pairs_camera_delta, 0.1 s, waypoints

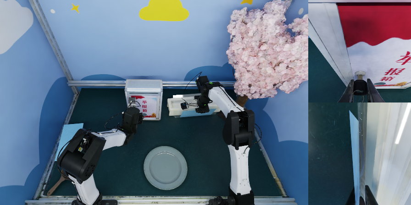R 259 45 1020, -3 46 89, -10 -89 45, 13. L -111 42 952, -1 -46 89, 100 1 1, 20. Camera 895, 1 -64 -76

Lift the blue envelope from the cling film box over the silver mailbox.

R: position x=-1 y=+4 z=-3 rotation rx=+0.8 ry=-0.1 rz=+0.1 grip=-2 | L: position x=+0 y=-1 z=+1 rotation rx=+0.5 ry=+0.3 rz=-0.4 grip=-20
